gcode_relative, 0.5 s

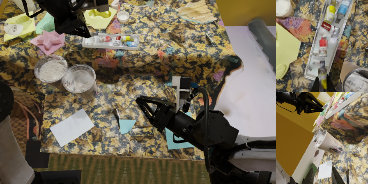R 225 14 139, 59 81 -4, 43 -36 -82, 26. L 423 172 183, 8 -35 -93, -97 -25 1, 10. Camera 71 40 562, 39 -3 -92, -3 -100 2

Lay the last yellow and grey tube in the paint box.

T1 G91 G1 X0.0 Y0.0 Z0.0 A0.0 B0.0 C0.0 S26.3
T2 G91 G1 X2.6 Y2.4 Z0.5 A0.4 B0.0 C0.9 S5.6
